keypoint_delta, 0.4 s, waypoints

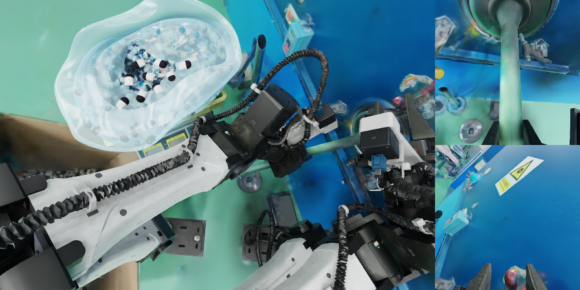R 251 289 154, 3 -9 100, 63 -77 -9, 32. L 170 447 130, 80 60 4, 25 -26 -93, 21. Camera 1071, -3 95 32, 100 4 0

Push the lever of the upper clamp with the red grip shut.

R515511511504503501508495498 L502502502495505516506495477
